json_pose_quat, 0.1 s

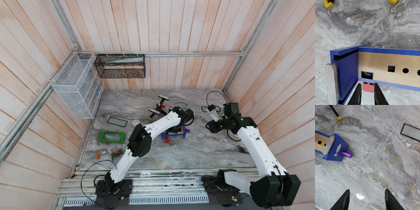R 285 -268 184, 48 22 -85, 42 -91 0, 52. L 305 -22 91, 23 24 -94, 8 -97 -22, 19. Camera -117 59 880, 63 -1 -78, -2 -100 0
{"right": {"position": [0.285, -0.268, 0.184], "rotation": [0.057, -0.940, -0.206, -0.268], "gripper": 0.052}, "left": {"position": [0.305, -0.022, 0.091], "rotation": [0.117, -0.986, -0.025, -0.120], "gripper": 0.019}}

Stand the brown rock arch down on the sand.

{"right": {"position": [0.285, -0.268, 0.183]}, "left": {"position": [0.303, -0.023, 0.138], "rotation": [0.070, -0.984, -0.031, -0.163]}}
